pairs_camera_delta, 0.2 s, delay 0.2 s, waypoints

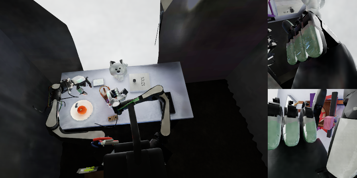R -84 41 1222, 60 10 80, 73 36 -59, 34, tips 29 96 69, 35 40 76, 15 70 -3, 30 67 -19, 44 66 -31. L -362 8 1216, 54 59 60, 39 -81 44, 55, tips 5 -115 87, 5 -36 91, 16 -80 19, 36 -79 13, 54 -79 7. Camera 1281, -1 -48 -88

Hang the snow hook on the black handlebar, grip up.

R: position x=+9 y=-7 z=+0 rotation rx=+0.9 ry=+1.7 rz=+1.7 grip=+6 thumb thumb_x=+0 thumb_y=-1 thumb_z=+0 index index_x=+0 index_y=+1 index_z=+0 | L: position x=+0 y=+0 z=+0 rotation rx=+0.0 ry=+0.1 rz=+0.0 grip=+5 thumb thumb_x=+0 thumb_y=+2 thumb_z=+0 index index_x=+0 index_y=-1 index_z=+0
